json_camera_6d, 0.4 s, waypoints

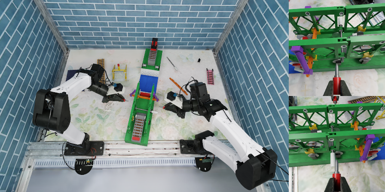R 116 59 800, -79 10 60, 25 -84 48, 11. L -121 17 839, 78 43 45, -21 87 -45, 11. Camera 890, 2 -49 -87
{"right": {"position": [0.116, 0.059, 0.800], "rotation": [-0.553, -0.531, -0.642, 0.250, -0.841, 0.479], "gripper": 0.011}, "left": {"position": [-0.121, 0.017, 0.839], "rotation": [0.582, -0.260, -0.770, -0.213, 0.865, -0.453], "gripper": 0.011}}

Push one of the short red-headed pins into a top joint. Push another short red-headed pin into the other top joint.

{"right": {"position": [0.095, 0.060, 0.805], "rotation": [-0.531, -0.526, -0.664, 0.215, -0.842, 0.495], "gripper": 0.000}, "left": {"position": [-0.112, 0.025, 0.822], "rotation": [0.546, -0.307, -0.780, -0.212, 0.850, -0.482], "gripper": 0.000}}
